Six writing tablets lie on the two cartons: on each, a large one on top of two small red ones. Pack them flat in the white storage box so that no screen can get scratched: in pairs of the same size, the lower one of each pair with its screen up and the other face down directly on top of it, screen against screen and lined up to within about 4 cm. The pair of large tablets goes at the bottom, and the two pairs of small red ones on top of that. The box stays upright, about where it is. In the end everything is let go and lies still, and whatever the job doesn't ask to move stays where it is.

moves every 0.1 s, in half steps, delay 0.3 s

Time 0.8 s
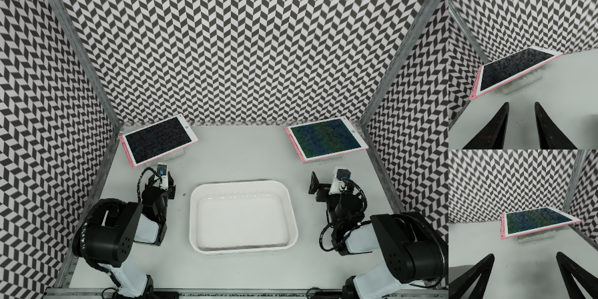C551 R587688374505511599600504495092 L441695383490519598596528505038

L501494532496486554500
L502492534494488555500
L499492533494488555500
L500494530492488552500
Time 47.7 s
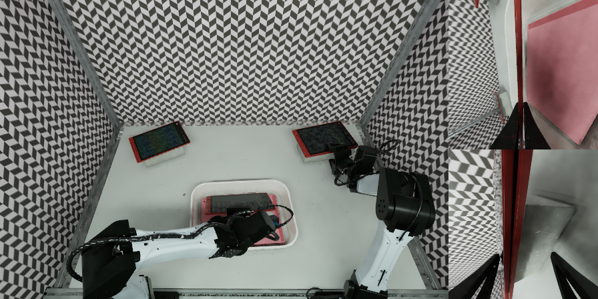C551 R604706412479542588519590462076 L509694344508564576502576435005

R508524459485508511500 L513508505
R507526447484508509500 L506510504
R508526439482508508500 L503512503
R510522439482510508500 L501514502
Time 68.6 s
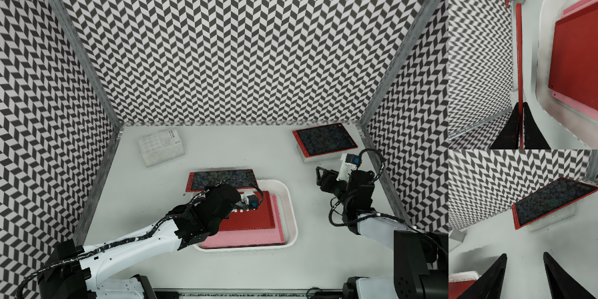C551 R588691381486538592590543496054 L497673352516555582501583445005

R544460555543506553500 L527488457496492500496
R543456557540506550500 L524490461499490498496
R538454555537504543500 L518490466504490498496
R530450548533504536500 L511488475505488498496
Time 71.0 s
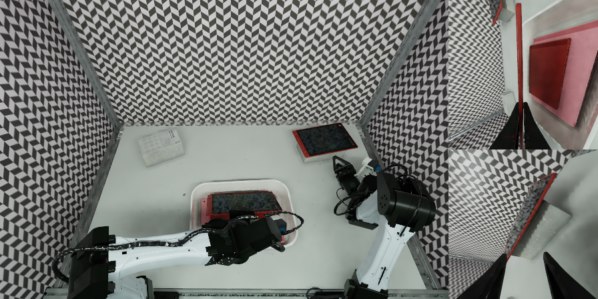C551 R606701397482510598546589499054 L512677335514561578501579439005

R502504499
R502506499
R502506499
R502506499
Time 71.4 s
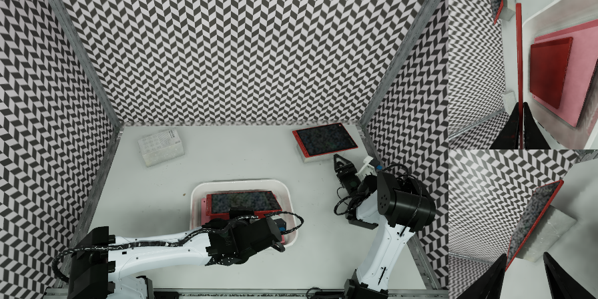C551 R606699397483507598547588502054 L512676335514560579501579439005

R499506498
R499506498
R499506498
R499506498
R499506498
R499506498
R499506498
R499504498
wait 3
R496504511498498514484 L501510506
R494502520497498528484 L501520513497502499496
R491502535496498541491 L500540524497502497496
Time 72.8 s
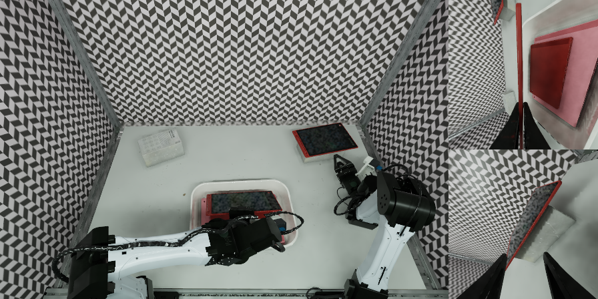C551 R606699397483507598547588502054 L512676335514560579501579439005

R490494546500498548500 L499562533494504501496
R487488550500496550500 L495576537493504503496
R489488544501496546500 L502572534493504503496
R490488537500498539500 L508566527494506501496
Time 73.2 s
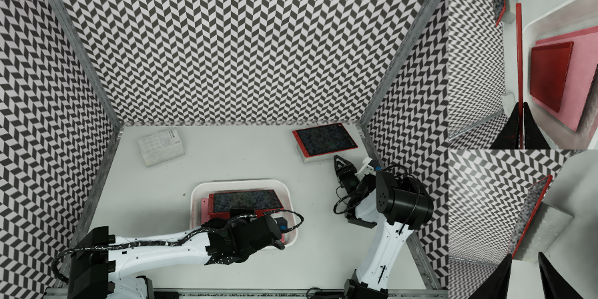C551 R606701400482508598538593500039 L513677336516560579503579439005

R492488526501498528500 L510556517495506502496
R492490521501498526500 L506554513494506505496
R495490518501498522500 L504550514494506505496
R496488519503498521500 L499554513494504507496
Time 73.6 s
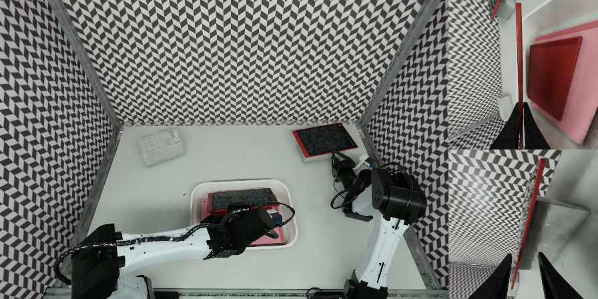C551 R605701406480504598519598500039 L512684342516561577505578437005

R495486518502498519500 L497556512494504507496
R494488516502498519500 L498556510494504507496
R494486516503498516500 L499554512494504507496
R494488516503498516500 L497552512494504507496
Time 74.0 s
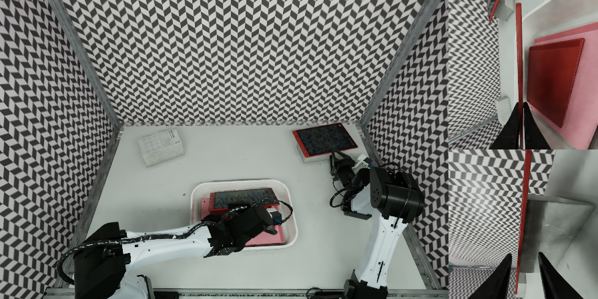C551 R605702407480504598510599498039 L513686344518561577505577437005

R494488516503498512500 L497548508494504507496
R494486511502498510500 L495542504495504509496
R496486511503498507500 L496538502495504509496
R495486509504500505500 L494538501495502509496
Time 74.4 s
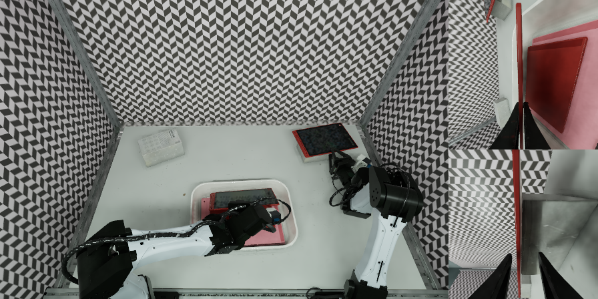C551 R604702408479503598504600498039 L513689345519562576505577436005

R495486509 L494538501495502509496
R495488509 L494538501495502509496
R498492505 L494534501494502507496
R501494502 L496522500
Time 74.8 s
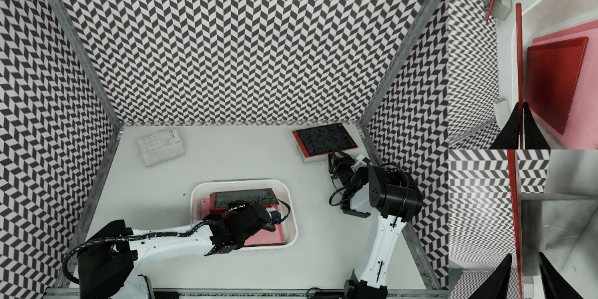C551 R604702409479502598501600498039 L513689345519562576505577436005

L500508500
hold
hold
hold
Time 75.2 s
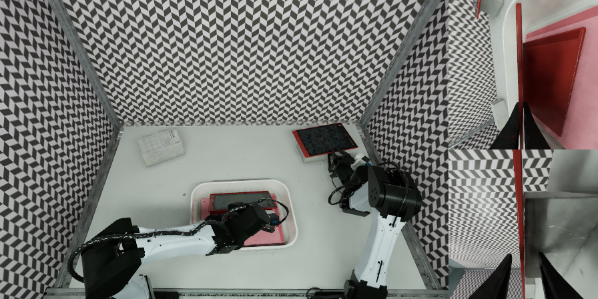C551 R604701410479501598500600499039 L512694346517565574502575434005

hold
hold
hold
hold
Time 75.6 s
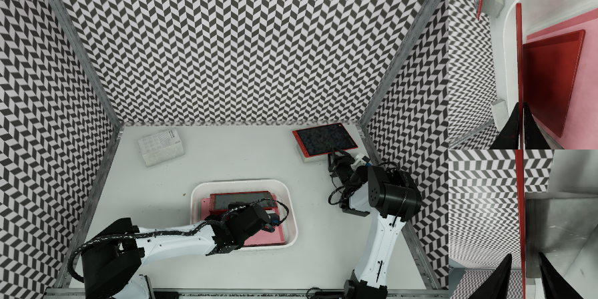C551 R604700410479501598500600499039 L512694346518564574502575434005

hold
R500504500498498501462 L502506505496500502540
R500502500498498501462 L508510512492500501540
R500502500498498501483 L509524509478500501538
L511530504468500497511
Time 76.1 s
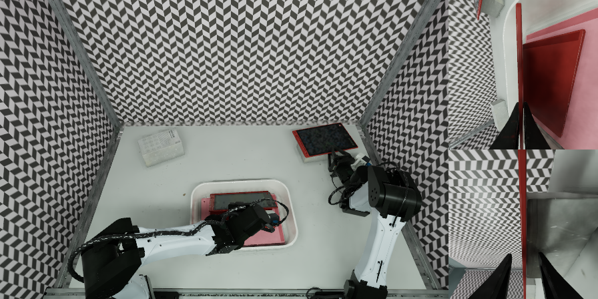C551 R604700410479500598500600500028 L512694346518564574502575434010

L510534493461502496506
R502504499 L506544484456502495500
R502496499 L502550475456502495500
R499490498 L502550471457500497500
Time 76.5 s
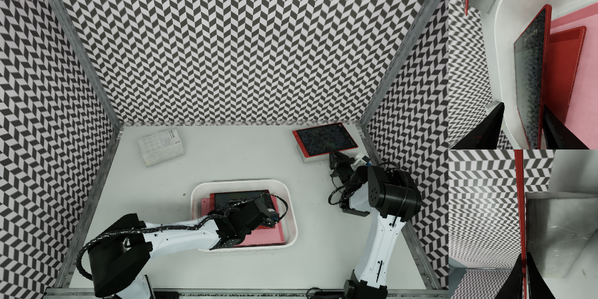C551 R604700410479500598500600500005 L513698347517571568502569428053

R496468495 L500538470462500497500
R494448492499500498496 L502528471463500497500
R488424483502500484496 L500498470474500496500
R486404478509500470496 L497476469483498497500
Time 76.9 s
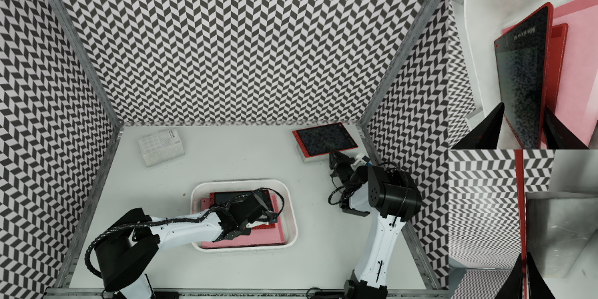C551 R604700410479500598500600500005 L512706345518583554502554416053

R478392475517500455496 L497444479497498499500
R471394474520500447496 L499414492510498498500
R465408470521502443496 L492402501513498494500
R466418467519504439496 L480414504509496496500
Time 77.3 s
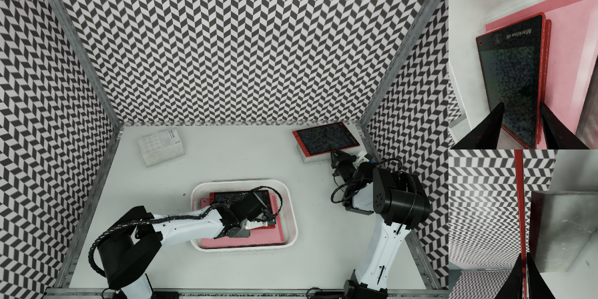C551 R603694407479505598506600496005 L511708342517588544502544410053

R465422465519506439496 L463438501504494498500
R464422463521506438496 L458452499500494500500
R463424462521508438496 L451456504502490499500
R462428460521508438496 L448458506503486497500
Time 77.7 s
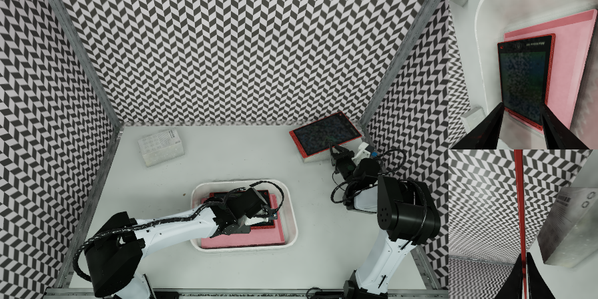C551 R597683403478505597531595502005 L511697342520585549504549413053

R462434458521508438496 L446462502502484495500
R461436456521508438496 L442472502501482493500
R459440457521510438496 L439478501499480494500
R458442455521510438496 L439480501501478493500
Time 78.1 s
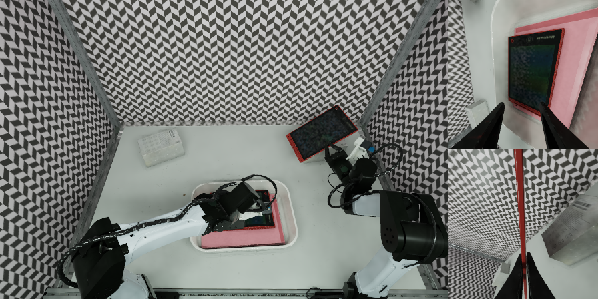C551 R589676398479505598556582508005 L506691344520583552510551414053

R460446454521510438496 L442480502501478493500
R462450453521510438497 L442482502503478492500
R464454455517512440497 L440484503502478490500
R463456455515512441497 L442484502502478490500
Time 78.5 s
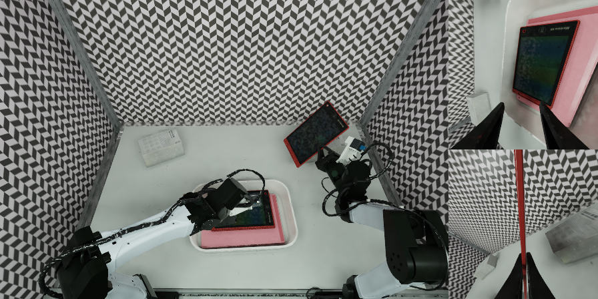C551 R580671392480506598577562512005 L499687346519581555520552417053

R464458455509510441496 L443484504504480489500
R467462456504510441496 L448482506503480488500
R469468455500510441497 L446484506503480488500
R467474456498510442497 L450484507505480487500
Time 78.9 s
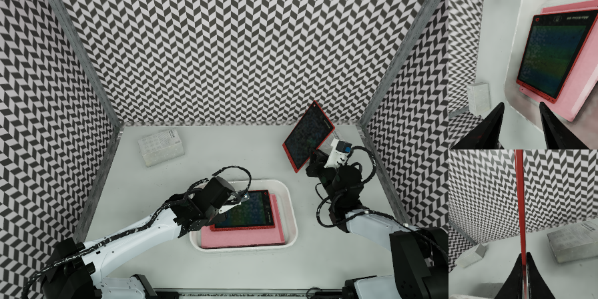C551 R571667385481507598592537515005 L490685347517579559531553421053

R469474459498508442497 L451486504505482487500
R468466462498506442497 L453486503504482485500
R470458463502506445497 L452486506504482485500
R468456462502504445496 L454486505506482484500
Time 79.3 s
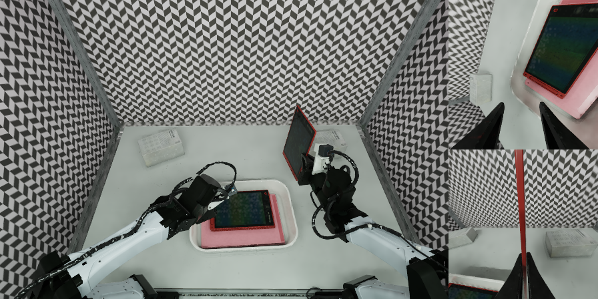C551 R562666378483515597598509516005 L482683349514577563541553426053

R470460461501504447497 L456488504506484484500
R470464461501502447496 L458488503506484484500
R471466460501502447496 L457486506505484482500
R471466460499500448497 L459486505505484482500
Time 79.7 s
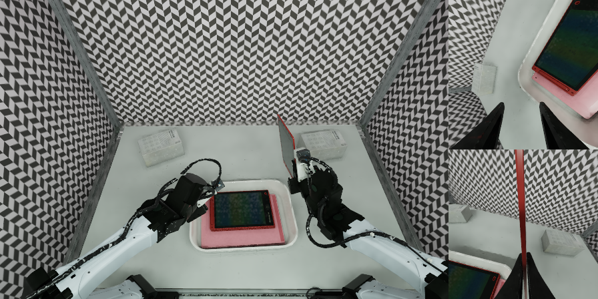C551 R552666371484525596596480521005 L473681351511574567552553433053

R472466462500500450497 L459488505505486482500
R472468462498498451497 L460490504505486482500
R470480463498498451497 L461490506505488482500
R470488463495496450497 L463490505506488484500
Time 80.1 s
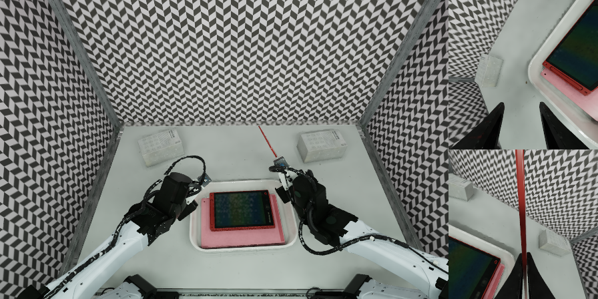C551 R543666364487533593585455528005 L465680353508571570561552441053

R470492463495494450497 L464490507508488483500
R471490465495494450497 L465490505508488483500
R469490464496492451497 L464488507508488483500
R469490464494492452497 L464488507510490483500
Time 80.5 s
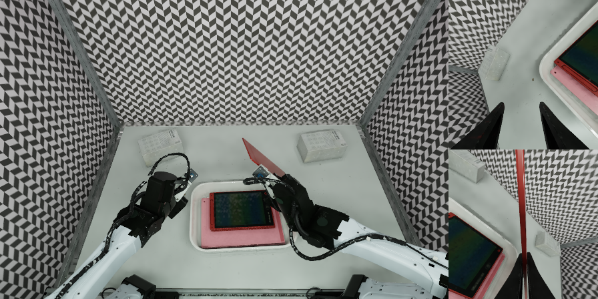C551 R534666358489541591568436537005 L457679355505568573570550449053

R470494463494490452496 L465488509510490483500
R471496465494488452497 L466490506510490483500
R473500464494486452497 L466488508510492483500
R473502464494484452497 L466486508511494484500
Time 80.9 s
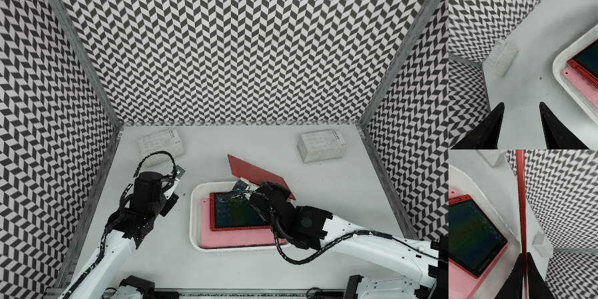C551 R525668351491549587545424547005 L449679357502565576577547458053

R474504466493484455497 L469486509509496485500
R477504469495484459497 L475488509509500490500
R488498477498488466497 L485488506507504490500
R494496481501492478497 L494492505504506494500
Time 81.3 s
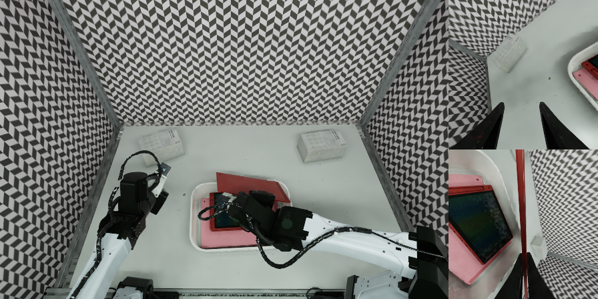C551 R517672345494557582520420557005 L440678358499562578584543467053

R496494486502498486497 L497494503503508497500
R492492488505500491497 L499496503503508497500
R491488491505502496497 L499496503503508497500
R493486494506502499497 L502496504503508497500
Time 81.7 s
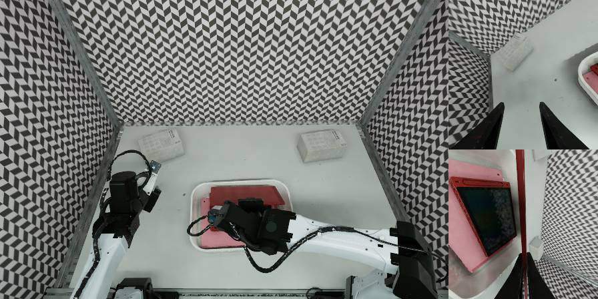C551 R513676341496562578501422562005 L436677359498560580586541470053

R496484495507504501497 L503496503501508497500
R494484496507504501497 L503498501501506497500
R493484494507504501497 L501496502501506497500
R497482499508506503497 L503494501501506497500
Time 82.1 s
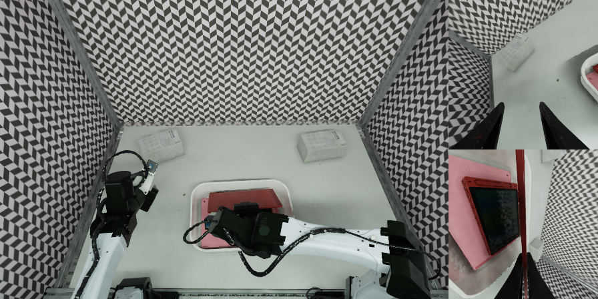C551 R511678338497564577496423563005 L434677360499560580586541470053

R502478504508506503497 L505494502501506497500
R505474506509508505497 L509494500502506499500
R505474506509506505496 L509492500502506499500
R505474506509506505497 L509492500502506499500
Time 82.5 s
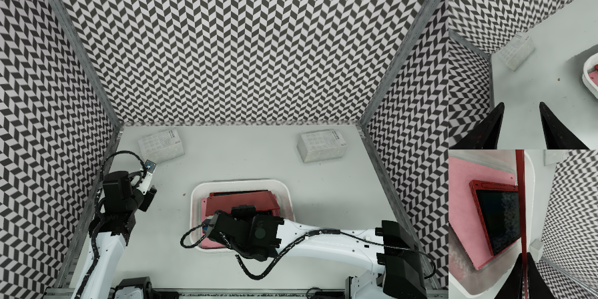C551 R509679337497564577494423564005 L433677360499560580586540470053

R505474506509506505497 L509492500504506498500
R505476506508506503497 L509492500
R504480505506506504497 L504492500
R503486501505504502497 L503492501
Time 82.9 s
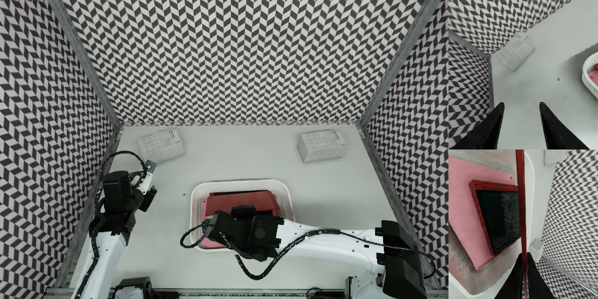C551 R509679337497564577494423564005 L433677360500560580586540469053

R502494499 L500494500
L500494500
L498496501
hold
